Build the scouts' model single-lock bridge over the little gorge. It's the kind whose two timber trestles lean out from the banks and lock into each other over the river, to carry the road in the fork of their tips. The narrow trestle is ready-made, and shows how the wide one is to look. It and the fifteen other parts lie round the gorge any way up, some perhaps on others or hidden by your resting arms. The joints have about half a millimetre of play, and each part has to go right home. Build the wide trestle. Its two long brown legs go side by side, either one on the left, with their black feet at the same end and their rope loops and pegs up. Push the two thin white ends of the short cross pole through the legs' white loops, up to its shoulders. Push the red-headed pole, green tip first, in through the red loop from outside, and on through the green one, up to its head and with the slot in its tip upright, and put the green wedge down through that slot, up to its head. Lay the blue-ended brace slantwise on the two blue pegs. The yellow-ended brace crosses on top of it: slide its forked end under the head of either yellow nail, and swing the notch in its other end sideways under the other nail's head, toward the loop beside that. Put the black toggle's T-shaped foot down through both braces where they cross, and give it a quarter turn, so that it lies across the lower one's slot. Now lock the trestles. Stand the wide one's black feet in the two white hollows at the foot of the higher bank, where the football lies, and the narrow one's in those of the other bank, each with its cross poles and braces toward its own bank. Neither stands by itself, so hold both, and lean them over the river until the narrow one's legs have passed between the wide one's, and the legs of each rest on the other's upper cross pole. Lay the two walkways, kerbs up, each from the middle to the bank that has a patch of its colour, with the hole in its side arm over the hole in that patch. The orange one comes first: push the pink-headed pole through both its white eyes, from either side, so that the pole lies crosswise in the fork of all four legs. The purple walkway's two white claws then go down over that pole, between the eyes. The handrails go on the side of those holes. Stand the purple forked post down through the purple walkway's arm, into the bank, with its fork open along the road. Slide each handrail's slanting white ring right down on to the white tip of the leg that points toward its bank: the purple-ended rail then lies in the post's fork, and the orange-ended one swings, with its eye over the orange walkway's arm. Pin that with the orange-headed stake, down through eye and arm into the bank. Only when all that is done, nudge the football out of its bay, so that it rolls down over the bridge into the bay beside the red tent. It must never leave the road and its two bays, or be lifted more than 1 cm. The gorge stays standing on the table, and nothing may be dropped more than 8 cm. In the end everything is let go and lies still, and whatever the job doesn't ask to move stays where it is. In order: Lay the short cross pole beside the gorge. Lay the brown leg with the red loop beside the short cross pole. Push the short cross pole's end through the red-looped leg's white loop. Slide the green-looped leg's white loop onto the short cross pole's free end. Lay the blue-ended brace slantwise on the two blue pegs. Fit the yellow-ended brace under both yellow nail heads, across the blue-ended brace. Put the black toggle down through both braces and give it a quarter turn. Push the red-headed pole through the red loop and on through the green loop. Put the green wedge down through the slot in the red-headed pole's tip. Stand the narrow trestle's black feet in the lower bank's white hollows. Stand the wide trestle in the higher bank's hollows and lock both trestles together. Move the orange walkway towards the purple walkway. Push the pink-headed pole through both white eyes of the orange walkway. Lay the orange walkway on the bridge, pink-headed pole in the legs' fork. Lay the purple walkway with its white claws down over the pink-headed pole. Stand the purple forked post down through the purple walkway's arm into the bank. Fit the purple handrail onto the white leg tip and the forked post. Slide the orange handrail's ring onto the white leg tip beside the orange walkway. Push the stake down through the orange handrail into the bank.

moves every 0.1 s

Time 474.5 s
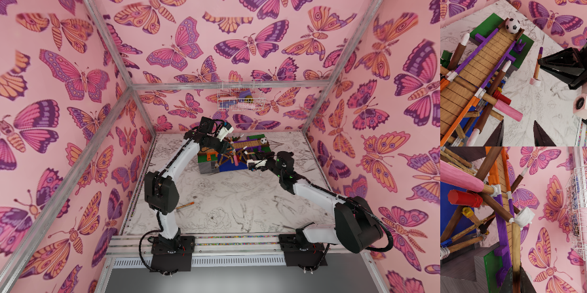C551 R545671378450525583505405532007 L512661376578559520548463420029

R515491516517504497493
R515491515516505497493
R514492514516505497493
R514493514516505497493
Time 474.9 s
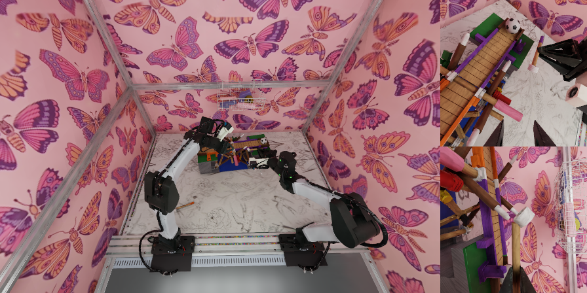C551 R548669383453516587503402520007 L512661376578559520548463420029

R513495515515505497493
R513496515514505497493
R510494517514505497493
R508492518515505498493
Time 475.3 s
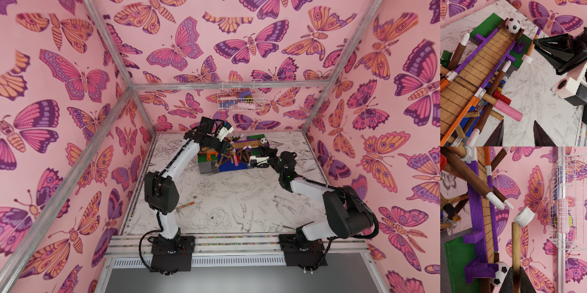C551 R551669387456510589500401510007 L512661376578559520548463420029

R503495516513504499493
R499495514511503499493
R500494512510503500493
R502494511509503500493
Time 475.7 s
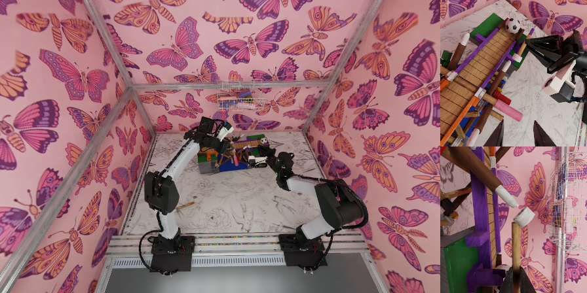C551 R551672390458507590497400507007 L512661376578559520548463420029

R503492508508503501493
R503491506507503501493
R502489504507502501493
R502490504506502501493
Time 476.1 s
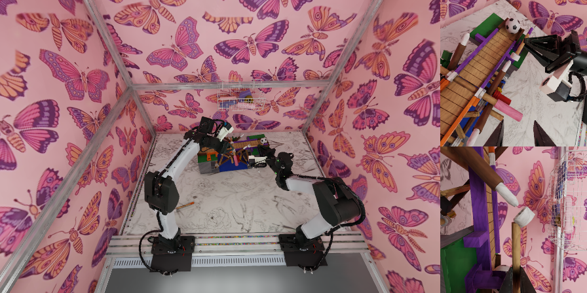C551 R551672391459506591497400505007 L512661376578559520548463420029

R502491504506502501493
R502491504505502501493
R502492504505502501493
R501493502504501501493
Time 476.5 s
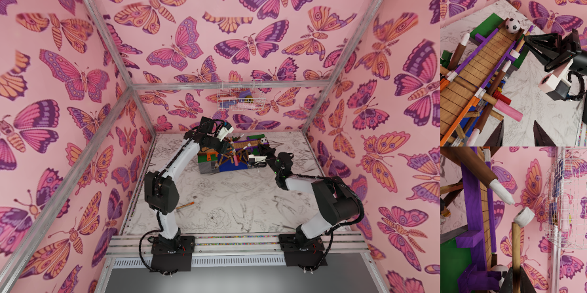C551 R551671392460503592498400502007 L512661376578559520548463420029

R501495501
R500498500
hold
hold
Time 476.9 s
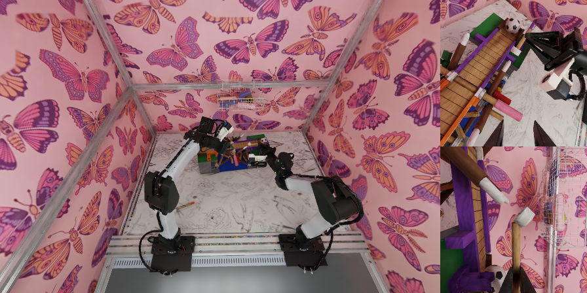C551 R551670392460500592498400499007 L512661376578559520548463420029

R500502500
R500502500
R500502500
R500502500
R500502500
R499502500
R499502500
R498505499
R497507498
R497508497
R497506497
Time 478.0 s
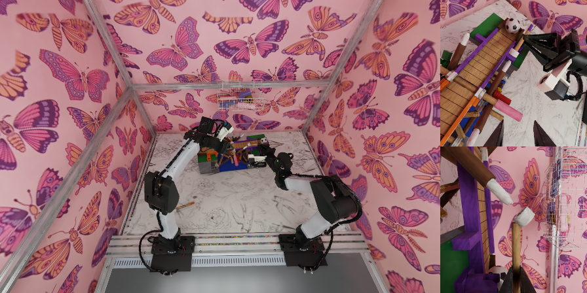C551 R551671392460501592498400500007 L512661376578559520548463420029

R498505497501501500493
R499505496
R499505496502502500493
R499505496502502500493
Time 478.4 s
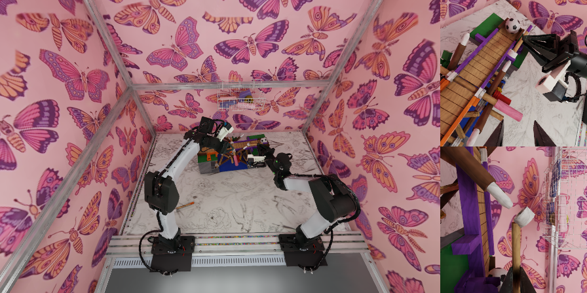C551 R550671393461500592498400499007 L512661376578559520548463420029

R500505496503502501493
R501506496
R501506496
R501504495
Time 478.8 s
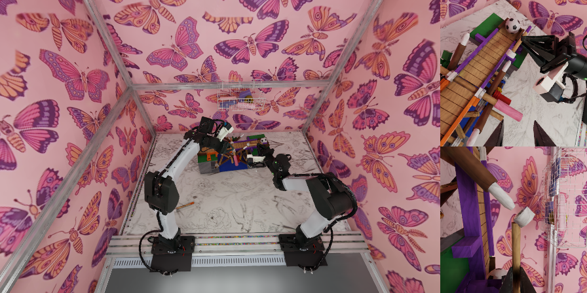C551 R550672393462498593499400497007 L512661376578559520548463420029

R501504495
R500504496
R500501498
hold
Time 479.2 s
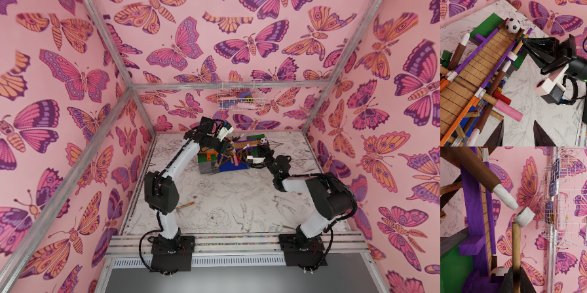C551 R550672392462497593499400497007 L512661376578559520548463420029

hold
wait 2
R499502499
R497504498499500499493
R497504498
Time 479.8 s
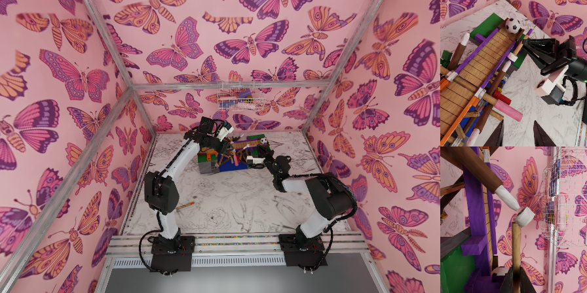C551 R550673391462498593499400497007 L512661376578559520548463420029

R496504498
R497504500
R497504500
R498504501
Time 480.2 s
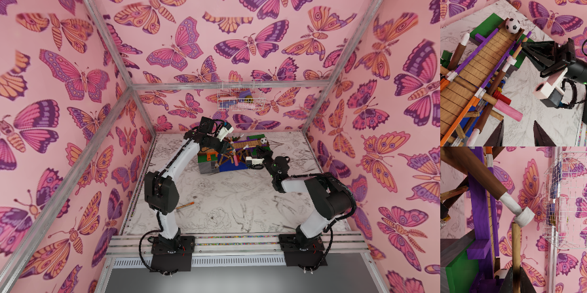C551 R549674391462498593499400497007 L512661376578559520548463420029

R498503501
R498502501
R498502501
R499502501
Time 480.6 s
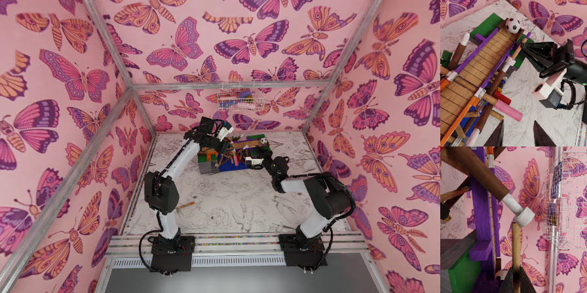C551 R548674391463498593499400497007 L512661376578559520548463420029

hold
hold
hold
R497503500
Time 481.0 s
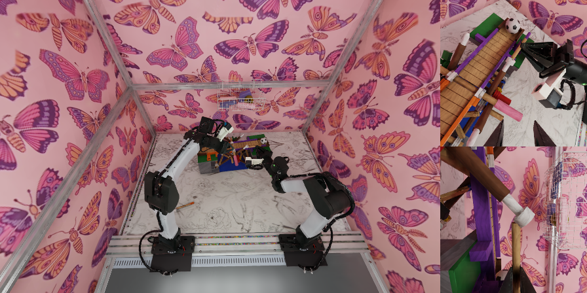C551 R548674391463498593499400497007 L512661376578559520548463420029

R496505500
R494506500
R494507500
R494506500
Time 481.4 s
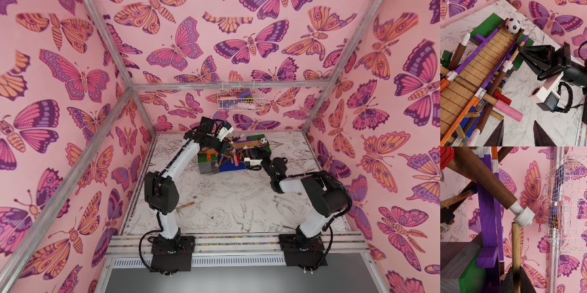C551 R546676391462498593498400497007 L512661376578559520548463420029

R495505500
R495505500
R495505500
R497504501
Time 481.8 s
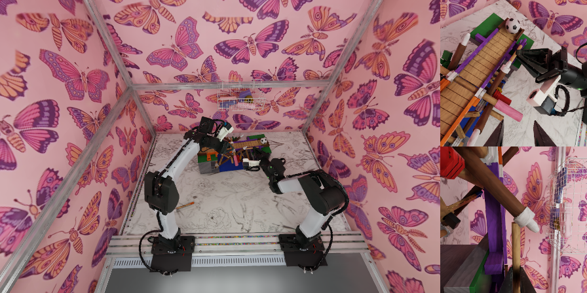C551 R545677391462498593498400497007 L512661376578559520548463420029

R499502501
hold
R499502500
R499502500
hold
hold
R499502500
R499502500
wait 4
R500501501500500500514
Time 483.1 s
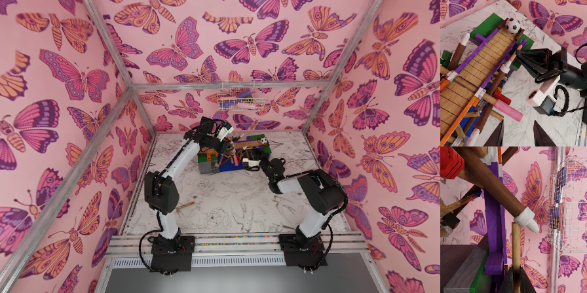C551 R545677391463498593498400497007 L512661376578559520548463420029

R500500501500500500508
R500500501500500500506
R500500501
R502498495
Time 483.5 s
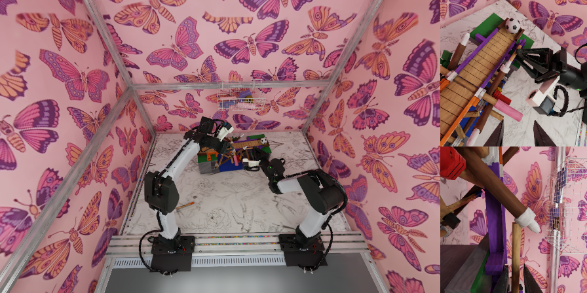C551 R545678391463497593498400496015 L512661376578559520548463420029

R504497490
R506497485
R508498482
R508497483
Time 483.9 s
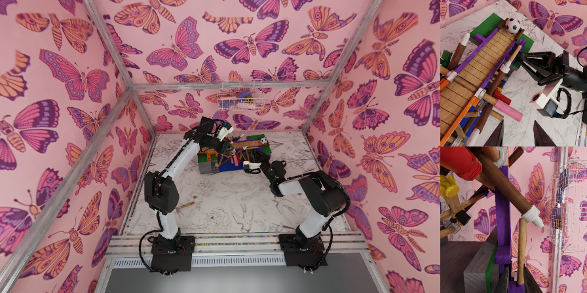C551 R546680387462500593497400499015 L512661376578559520548463420029

R506492487
R506486489503501503500
R506485489504501503500
R506486489504500503500
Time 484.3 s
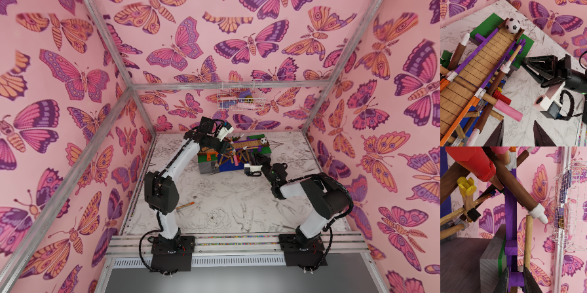C551 R547681384462502592496400501015 L512661376578559520548463420029

R507486489504501503500
R506484491504501503500
R505483493505501503500
R504482496505501503500
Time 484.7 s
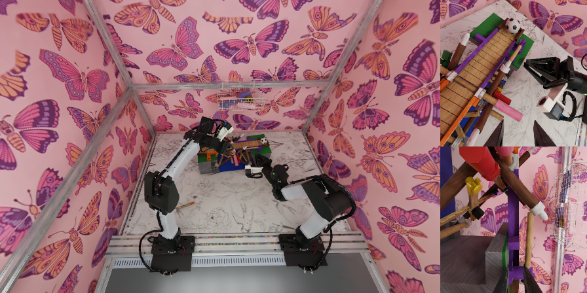C551 R547682382462503592496400501015 L512661376578559520548463420029

R504483497505501503500
R504484497505501503500
R504484497505501503500
R503484497504501503500
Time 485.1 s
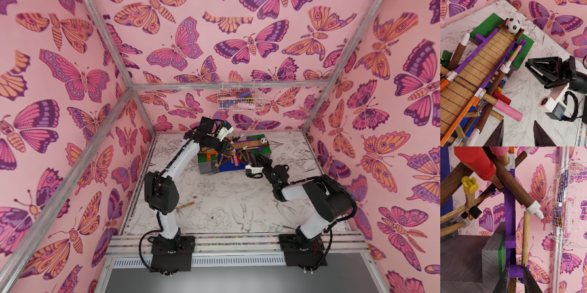C551 R548680382462501593497400500015 L512661376578559520548463420029

R502488499503500503500
R502493499
hold
R500502500
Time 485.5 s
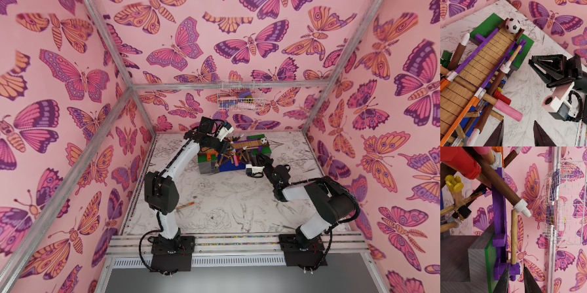C551 R548677381462498593498400497015 L512661376578559520548463420029

hold
hold
L495501497495495501500
L489502493489489502500
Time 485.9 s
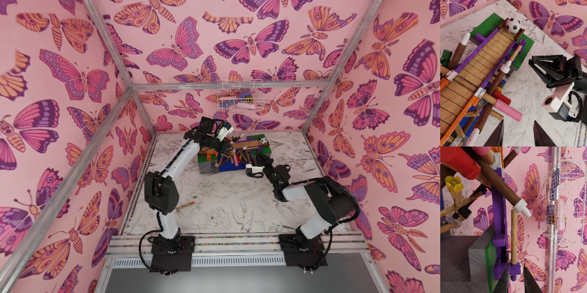C551 R548677381462498593499400497015 L512661376578559520549462422029

L484506486481481504500
L480510480475476505500
L475515477470470507500
L472520476468467508500
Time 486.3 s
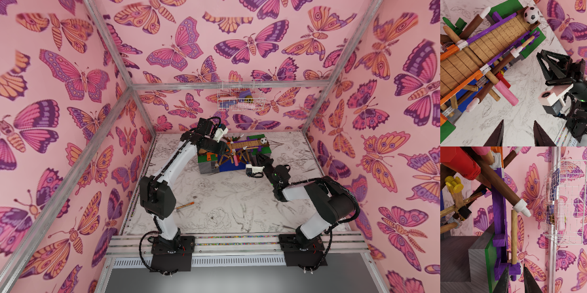C551 R548677381462498593499400497015 L506662372571567524566449445029

L469525474467464509500
L467528471467462509500
L465529469468461510500
L464529468469460510500
